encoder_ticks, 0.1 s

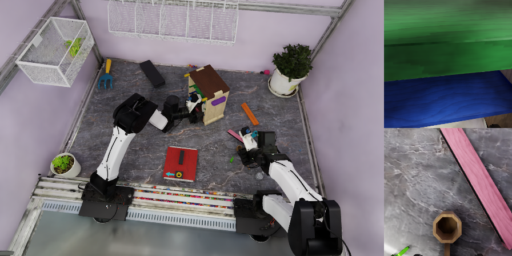R joints 7 58 21 -21 -12 -17, 234 -243 41, 49 26 -84, 45 -89 -1, 38. L joints -29 139 68 61 36 7, 444 -55 44, 41 -90 -14, -91 -41 0, 57. Camera -160 -30 888, 50 3 -87, 10 -100 2
2128,2710,2284,1808,1911,1855,38,1720,3632,2819,2742,2458,2126,57

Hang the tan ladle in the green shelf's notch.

2149,2762,2278,1887,1920,1868,37,1720,3632,2819,2742,2458,2126,57
